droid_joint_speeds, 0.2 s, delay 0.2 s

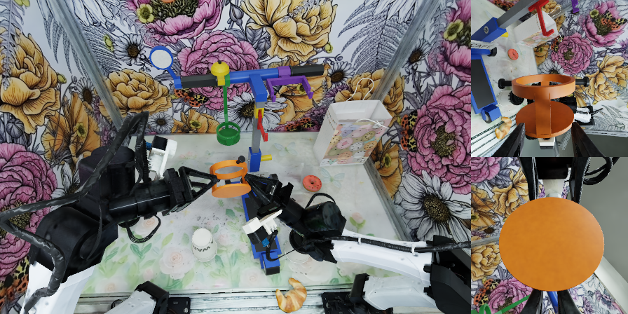R joints 56 75 40 65 -6 -84, 203 33 399, 39 77 50, -18 -47 86, 16. L joints -27 56 95 -62 32 -53, 164 123 446, 45 -82 -34, -21 -47 86, 49. Camera -109 72 860, 64 -2 -77, -3 -100 0

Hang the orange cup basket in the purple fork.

[0.00, 0.00, 0.00, 0.00, 0.00, 0.01, 1.00, -0.06, 0.01, -0.05, 0.07, -0.05, -0.03, 0.47]
